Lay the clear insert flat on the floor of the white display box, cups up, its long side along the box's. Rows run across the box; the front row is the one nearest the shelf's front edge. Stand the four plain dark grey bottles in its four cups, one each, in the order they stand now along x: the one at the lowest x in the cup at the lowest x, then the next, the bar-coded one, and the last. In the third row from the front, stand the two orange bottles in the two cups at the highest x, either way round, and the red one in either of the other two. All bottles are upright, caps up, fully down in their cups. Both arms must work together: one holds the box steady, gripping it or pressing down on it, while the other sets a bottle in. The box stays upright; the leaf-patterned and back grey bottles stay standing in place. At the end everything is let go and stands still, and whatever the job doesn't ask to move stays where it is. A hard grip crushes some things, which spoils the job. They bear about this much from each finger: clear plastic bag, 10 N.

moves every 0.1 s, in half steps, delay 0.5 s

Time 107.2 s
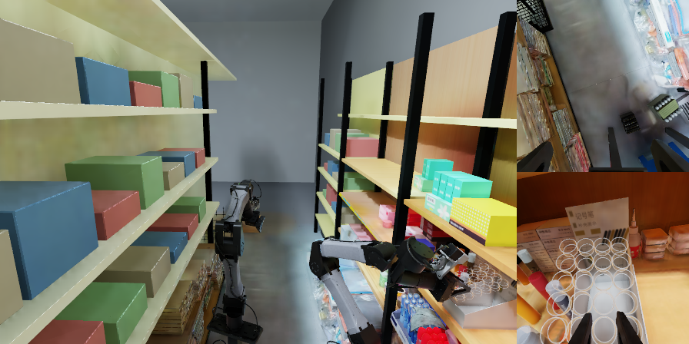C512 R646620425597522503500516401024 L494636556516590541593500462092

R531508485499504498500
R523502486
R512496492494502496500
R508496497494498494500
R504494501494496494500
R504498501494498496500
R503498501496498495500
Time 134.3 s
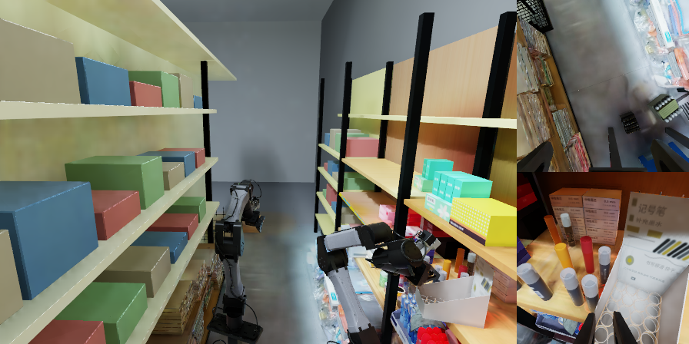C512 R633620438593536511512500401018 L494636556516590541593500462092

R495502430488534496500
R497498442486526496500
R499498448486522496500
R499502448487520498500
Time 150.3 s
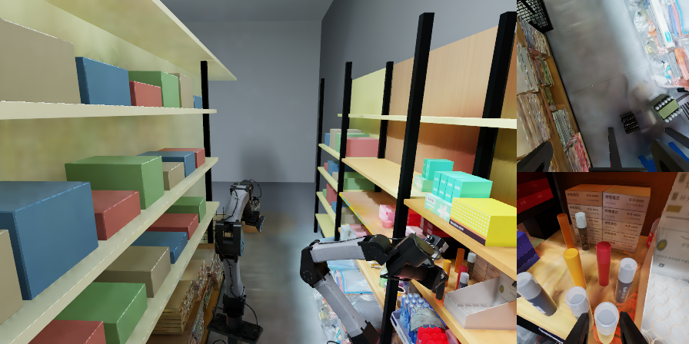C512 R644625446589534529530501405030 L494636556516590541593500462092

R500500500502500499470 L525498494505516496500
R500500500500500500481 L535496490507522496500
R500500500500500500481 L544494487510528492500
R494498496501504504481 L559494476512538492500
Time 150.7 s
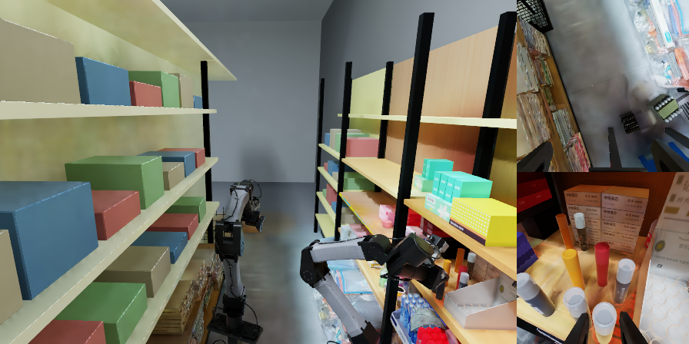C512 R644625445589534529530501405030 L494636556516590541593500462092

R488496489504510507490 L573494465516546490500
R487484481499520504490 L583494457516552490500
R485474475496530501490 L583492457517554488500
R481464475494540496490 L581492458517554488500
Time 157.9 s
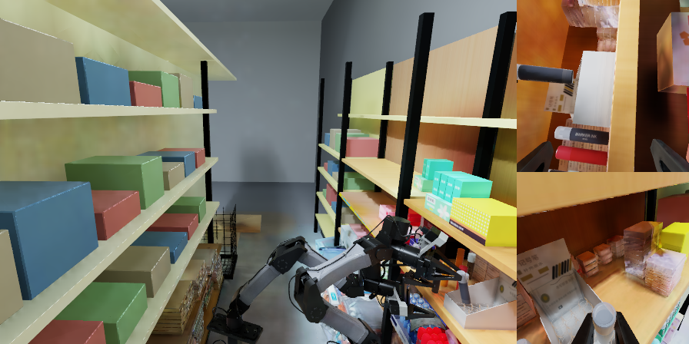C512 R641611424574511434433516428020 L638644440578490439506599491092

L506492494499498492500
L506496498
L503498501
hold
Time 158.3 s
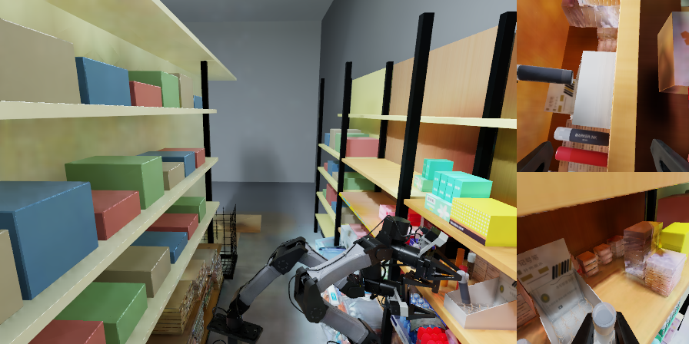C512 R641611424574511434433516428020 L638643440578488439507599491092

hold
hold
hold
hold
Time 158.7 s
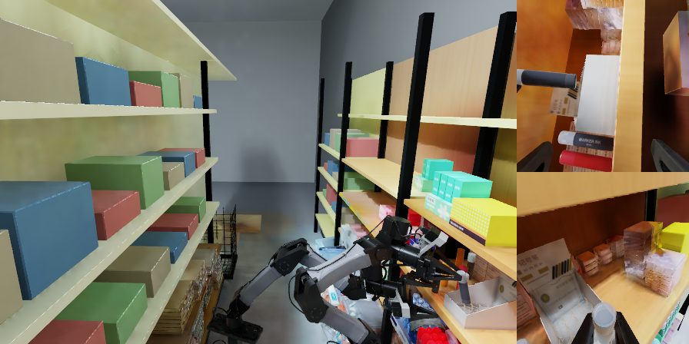C512 R641611424574511434433516428020 L639642439578486439511599491092

L509504495
L518506490
L518504490
L517508488
L515510489500502506500
L517512488501500508500
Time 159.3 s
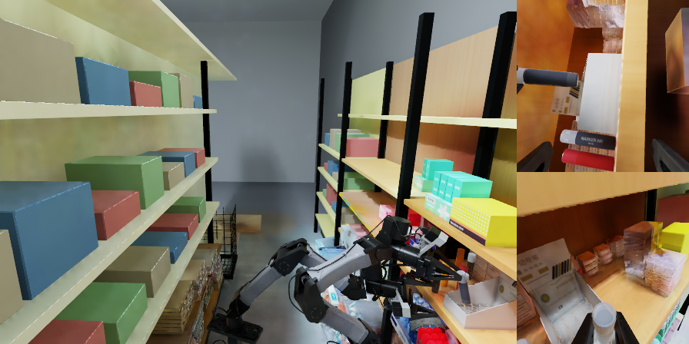C512 R641611424574511434433516428020 L639642439578485440512599491092

L513516489501500510500
L515520489501500510500
L515518489501500510500
L519518487501500510500
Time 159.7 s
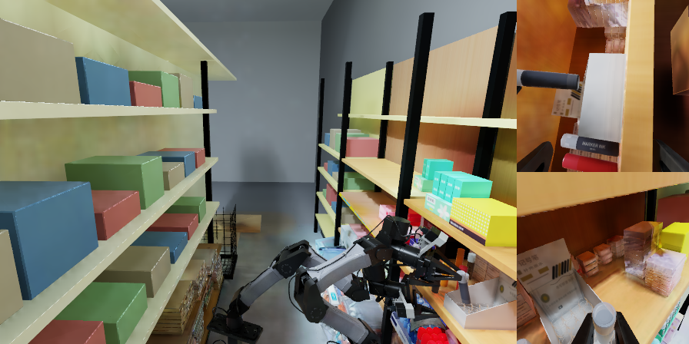C512 R641611424574511434433516428020 L642640438578482439515598490092

L514518491501500510500
L509518495503500509500
L506518498503500509500
L506516498503500508500
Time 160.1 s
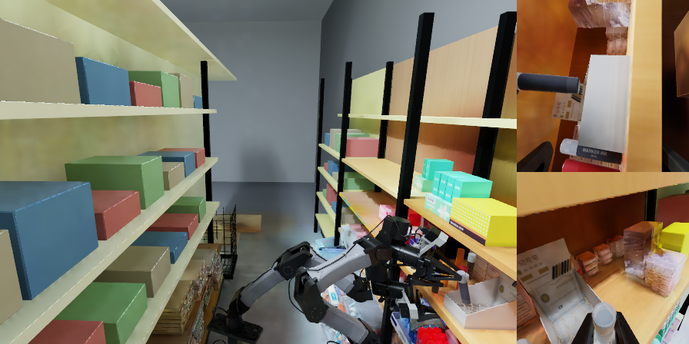C512 R641611424574511434433516428020 L643640436577482439515598490092

L504514499501500508500
L504514499501500508500
L504514499501500508500
L502510499
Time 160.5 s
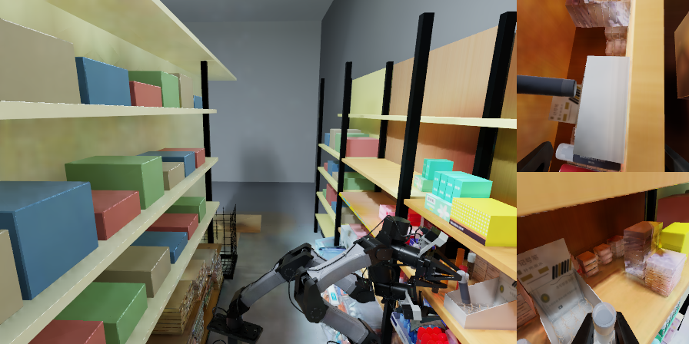C512 R641611424574511434433516428020 L645640435578483439514599490092

L502506499
hold
hold
hold
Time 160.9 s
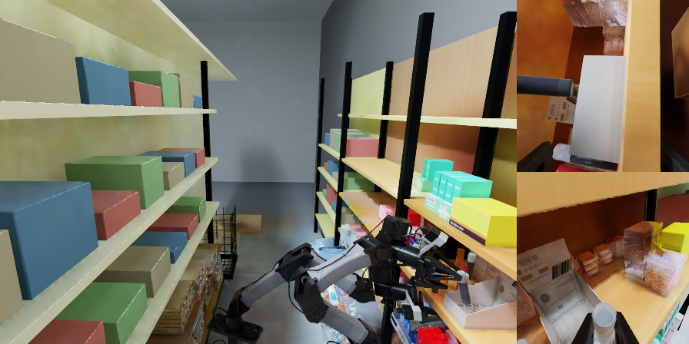C512 R641611424574511434433516428020 L645641435578485439512599491092

L499498498499500498474
L499500498499500498474
L499498498499500498487
hold
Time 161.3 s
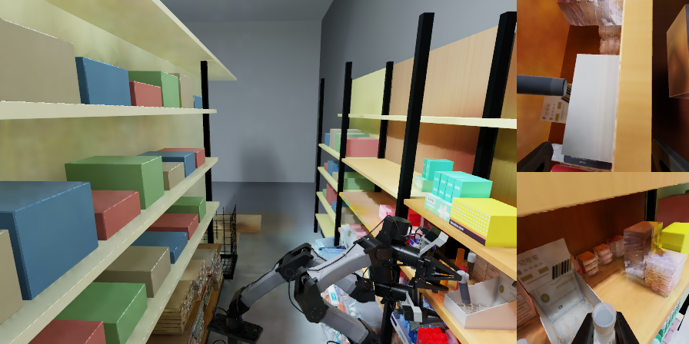C512 R641611424574511434433516428020 L645642435578486439510599491092

hold
hold
L499498498500502500506
L499498498
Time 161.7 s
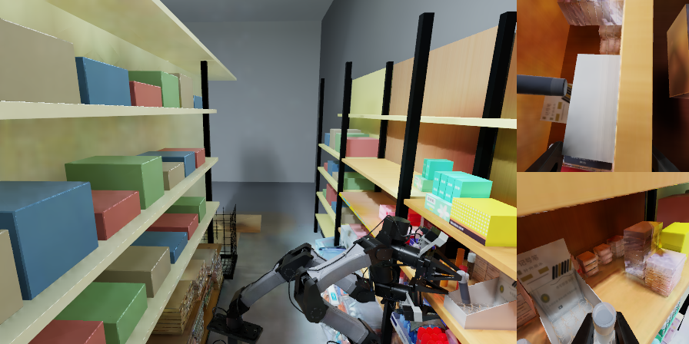C512 R641611424574511434433516428020 L645642435578486439510599491071

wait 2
R503502497498498501490
R506504494
R507508489496496501490
R509508489494496502490
R508512493494496502490
R510512499495496504490
R511516501496496506490
R508514499496498506490
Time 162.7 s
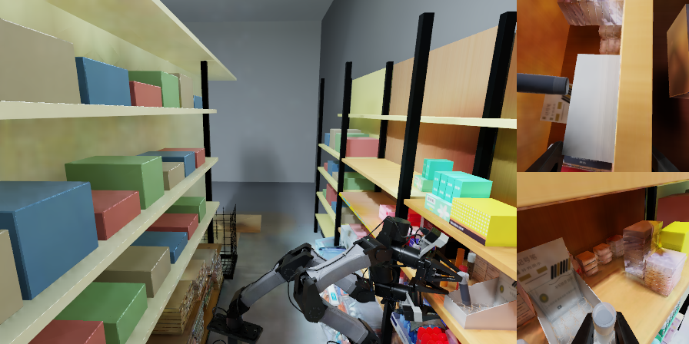C512 R641613423574511433432516428020 L645642435578486439510599491071

R506510498495498504490
R505508496497498503490
R504506494497500503490
R505504496
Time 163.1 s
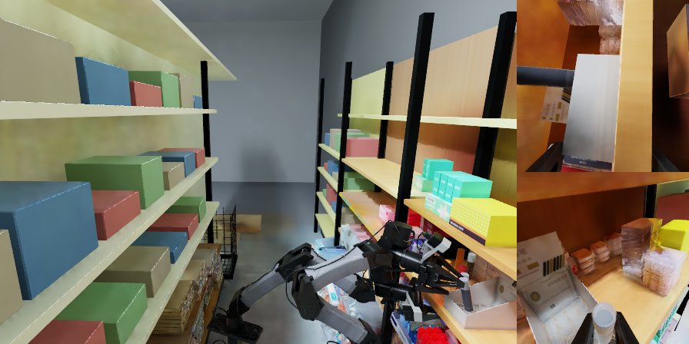C512 R642616422574511433432513427020 L645642435578486439510599491071

R508506497497498505490
R509510497498498507490
R509508497497498505490
R508506499497498505490
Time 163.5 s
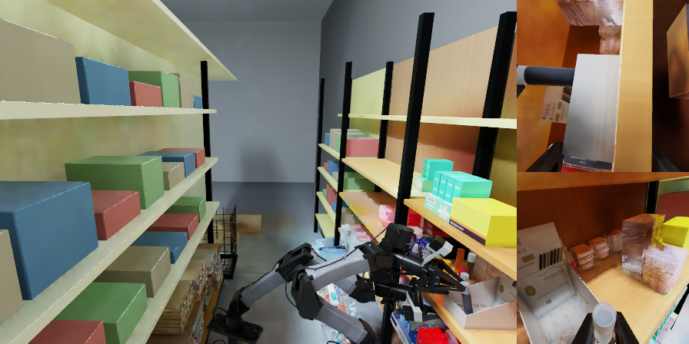C512 R642618421573513433432510428020 L645642435578486439510599491071

R509506501497498505490
R506502500
R506502500
R506502500
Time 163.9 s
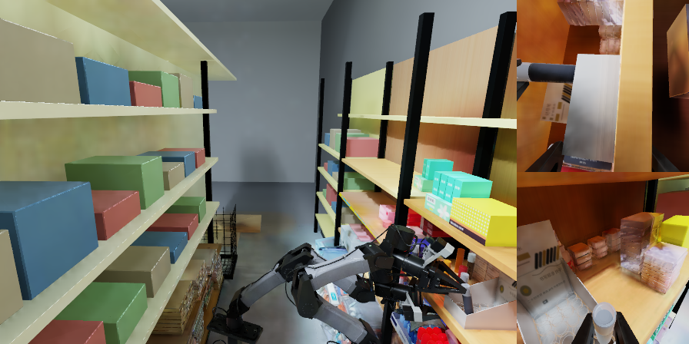C512 R642619420573513433431510428020 L645642435578486439510599491071

R506502500
R506502500
R504500501
hold
hold
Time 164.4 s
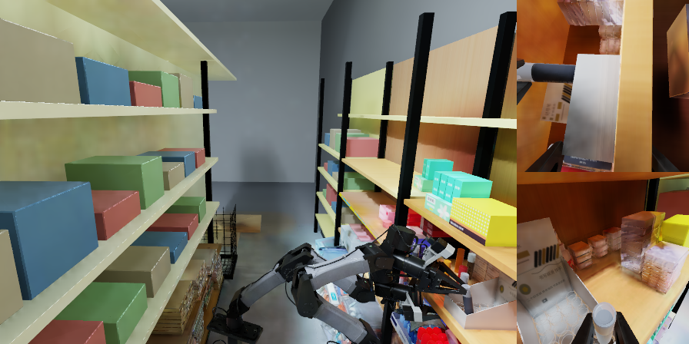C512 R643619420573514433432509427020 L645642435578486439510599491071

hold
hold
hold
R501502497501500502490
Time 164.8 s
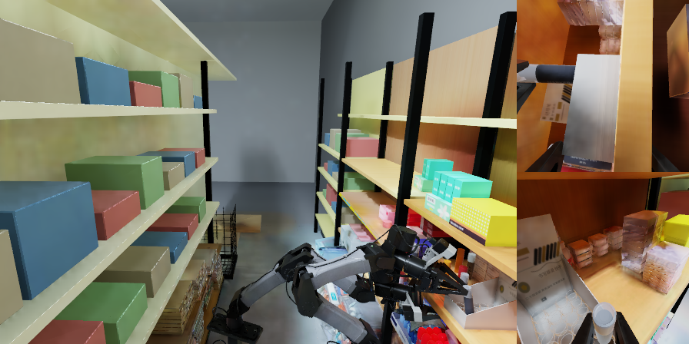C512 R644620420573515433432507427020 L645642435578486439510599491071

R501508497499500504490
R503512497500500506490
R505516496499500509490
R505520496500500513490
R504524494498500513490
R497522497500498513490
R490518497500500513490
R485518499500500513490
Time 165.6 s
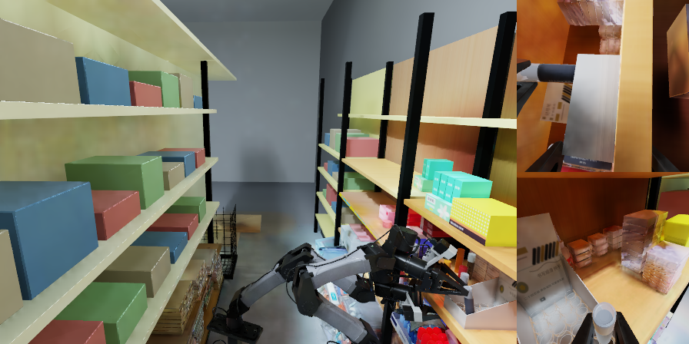C512 R644620420573515433432506427020 L645642435578486439510599491071

R480516498499500511490
R478510497501502510490
R475510496501502510490
R478510499501502510490
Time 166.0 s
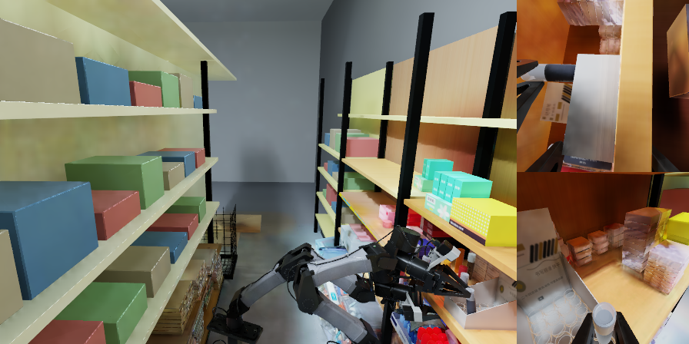C512 R645622419573517434432505427020 L645642435578486439510599491071

R482510502501502510490
R483510506501502510490
R485510505501504510490
R487508506501504510490
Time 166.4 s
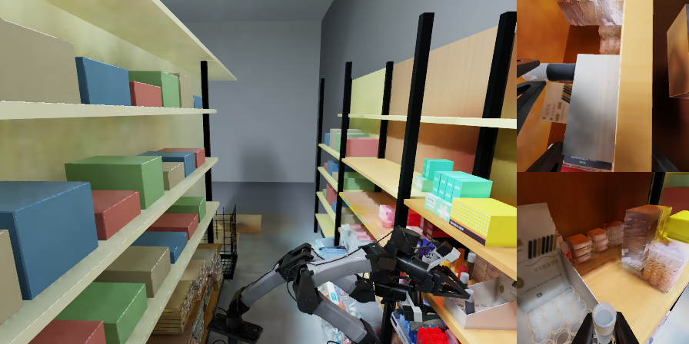C512 R644622419573518434432504427020 L645642435578486439510599491071

R489508506503504509490
R493510504505504509490
R492510503507502508490
R492510503509502508490
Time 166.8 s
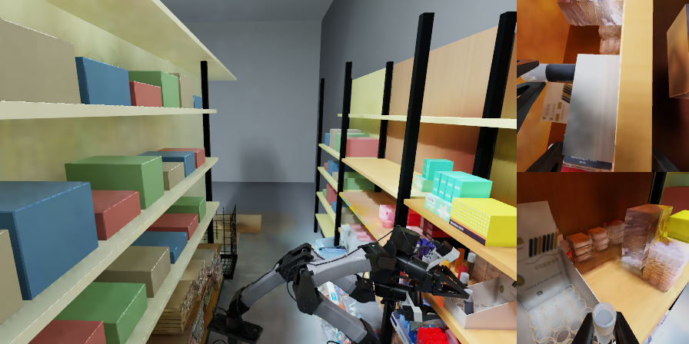C512 R644622420573519434432502426020 L645642435578486439510599491071

R492510501509500508490
R493512498509500508490
R493512498509500508490
R494514500510500509490
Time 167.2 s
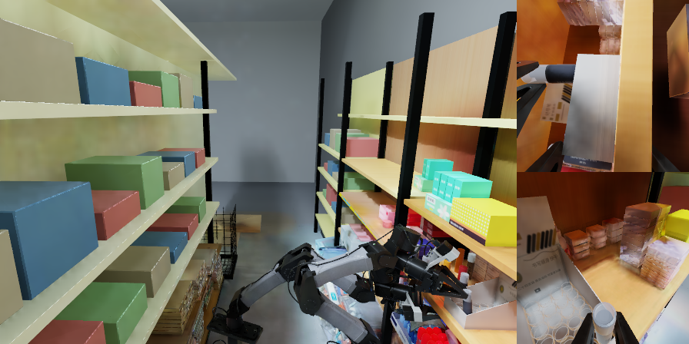C512 R644623420571521432431500428020 L645642435578486439510599491071

R494510500511500507490
R496508499511500507490
R497508499508500506490
R497506497508500506490
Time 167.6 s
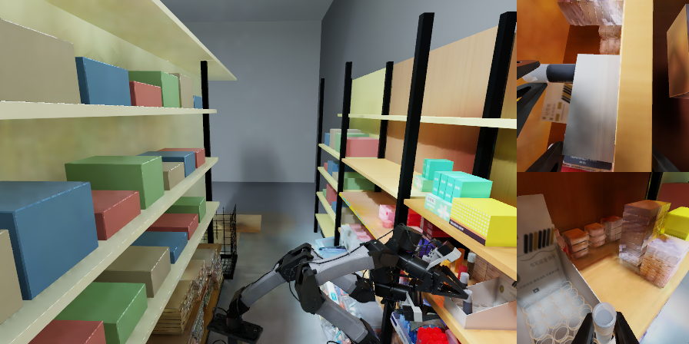C512 R644624420570523432430501428020 L645642435578486439510599491071

R497504497508502506490
R498506494506502506490
R498506494506502506490
R494506496506502506490
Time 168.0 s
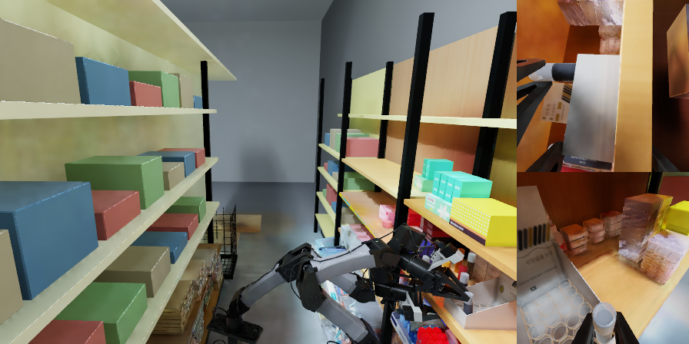C512 R645624419569527432430500429020 L645642435578486439510599491071

R495506497506502504490
R496506499504502505490
R495506497504502505490
R495506497504502505490
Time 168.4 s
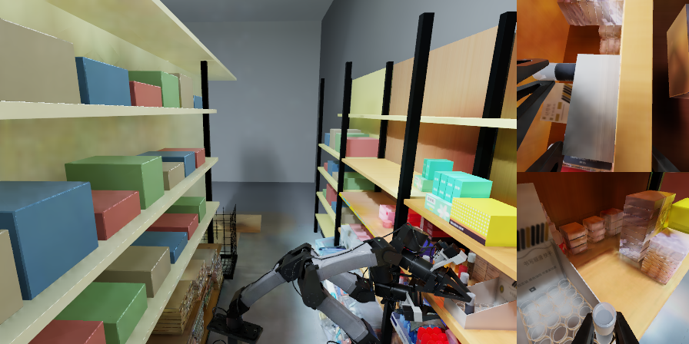C512 R645624419568529433430501429020 L645642435578486439510599491071

R495506497
R494506500
R494506500
R496506499
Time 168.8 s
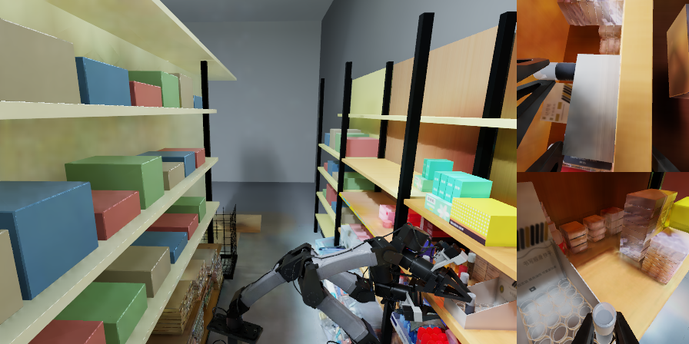C512 R645624419568530433430501429020 L645642435578486439510599491071

R496506501
R496504501
R496506501
R498504501
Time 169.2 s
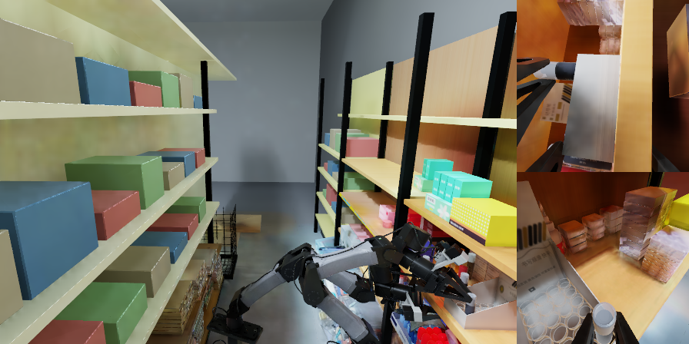C512 R645624418568531433429502429020 L645642435578486439510599491071

R498504501
R498504501
R498504501
R497504499
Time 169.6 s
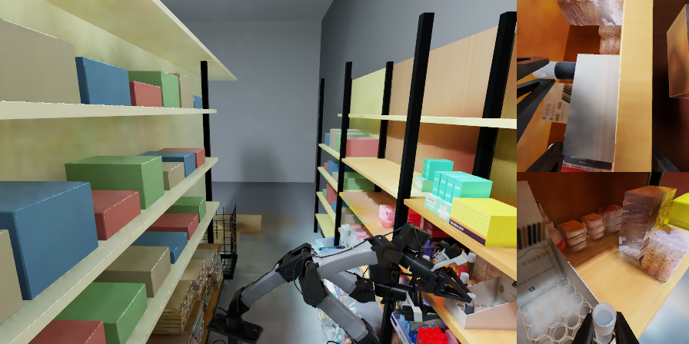C512 R645624418568531433429502429020 L645642435578486439510599491071

R497504499
hold
R500502500500500500514
R499502498500502500511
R500502500500502500509
R504490501500500494500
R506486498499502490500
R506486498499502490500
R506486498499502490500
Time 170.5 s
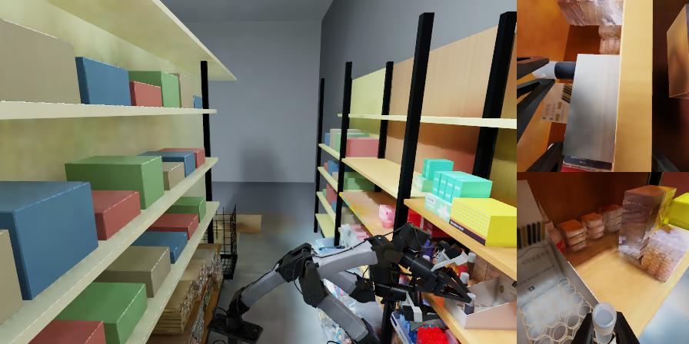C512 R644626418566534433429499429031 L645642435578486439510599491071

R506488498499502492500
R497486505500502494500
R489486512
R486486515
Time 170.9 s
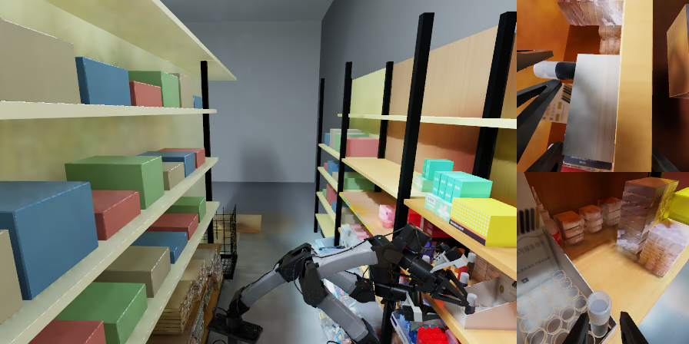C512 R644627418566534433429499429031 L645642435578486439510599491071

R481486513
R475484508
R473482507
R473482507
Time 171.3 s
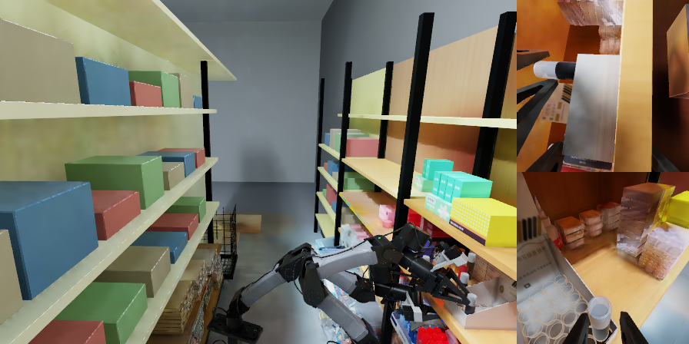C512 R644625419567532433429500429031 L645642435578486439510599491071

R474486505
R477490501
R482496498
R486498496
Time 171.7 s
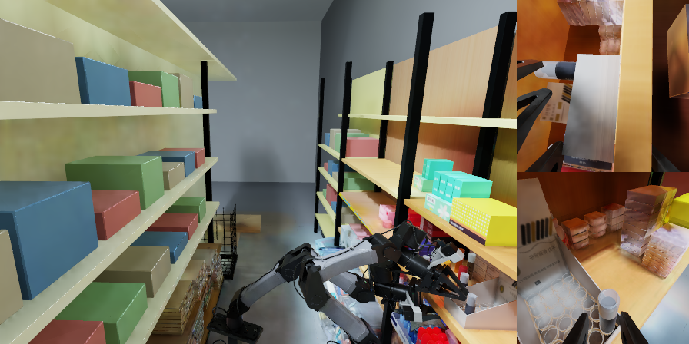C512 R644624422568531433430502429031 L645642435578486439510599491071

R489496498
R489496499
R489494499
R491496499
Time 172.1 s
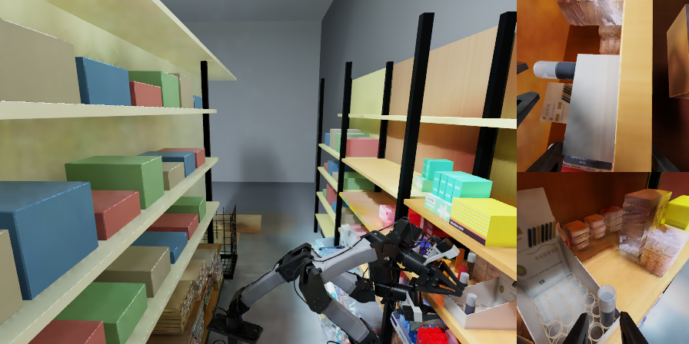C512 R642622423568531433429502430031 L645642435578486439510599491071

R496500499
hold
hold
hold
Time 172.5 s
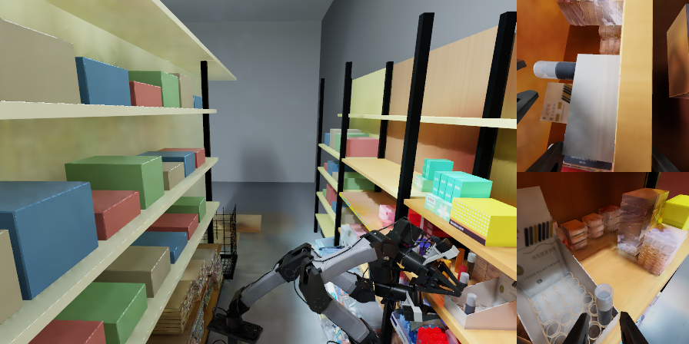C512 R641622423567531433429502430031 L645642435578486439510599491071

hold
hold
L499498498499500498522
L499498498499500498522
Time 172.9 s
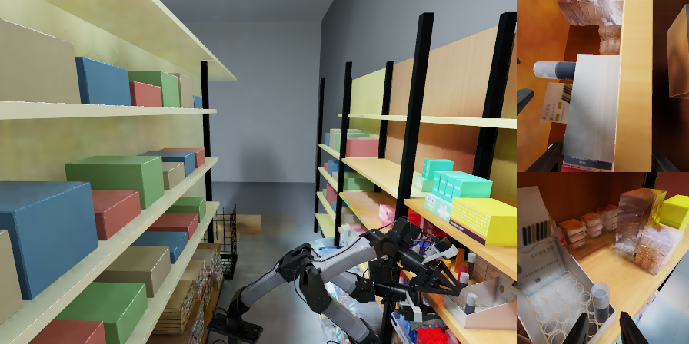C512 R640622423566532432428501430031 L645642435578486439510599491071

L498500501500500500513
hold
L499496503
L499496503
